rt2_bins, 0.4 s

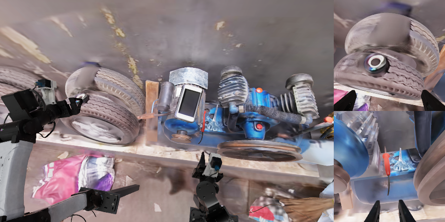R 263 -205 914, 92 1 -38, -4 -99 -14, 28. L 388 389 1026, 71 8 -70, 20 -98 8, 94. Camera 178 -101 1580, 37 12 -92, 15 -99 -7

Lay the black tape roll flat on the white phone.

0 128 128 128 128 128 128 181 134 150 109 125 133 131 0
